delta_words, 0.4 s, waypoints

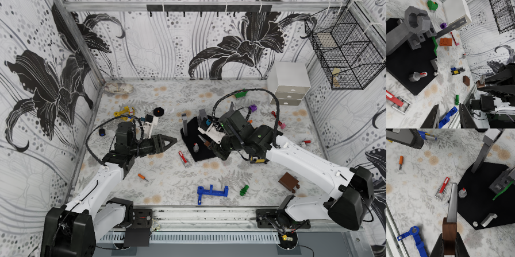R 65 709 349, -53 80 28, 54 6 84, 13. L -85 718 375, 86 34 38, 46 -84 -29, 22. Camera 903, -1 86 52, 100 1 0

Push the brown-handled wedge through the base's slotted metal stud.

R left 42 down 13 near 3 tipaway 3 ccw 2 tipleft 4 close 13 L right 26 up 12 near 22 tipnear 8 cw 3 tipright 4 close 1
